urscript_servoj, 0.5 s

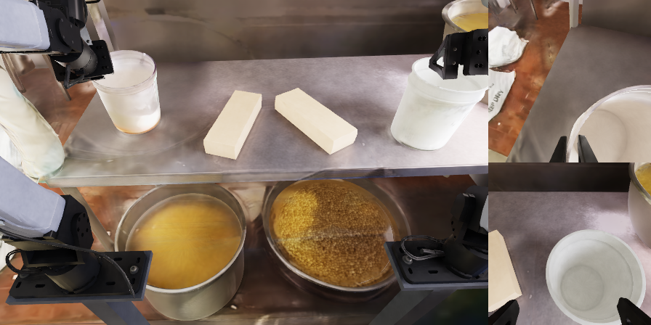R joints -20 43 44 -35 -16 -12, 270 -354 225, 83 0 -56, 0 -100 0, 92. L joints 2 77 50 -12 -13 -10, 390 363 168, 75 26 -61, 31 -95 -2, 11. Camera -210 40 471, 70 0 -71, -3 -100 -2
servoj([-0.3529, 0.7565, 0.7614, -0.6100, -0.2784, -0.2117]) # right
rq_move(0) # right
servoj([0.0293, 1.3359, 0.8698, -0.2055, -0.2295, -0.1764]) # left
rq_move(224) # left

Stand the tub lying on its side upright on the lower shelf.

servoj([0.0319, 1.3490, 0.8770, -0.2504, -0.2159, -0.2027]) # left
rq_move(241) # left
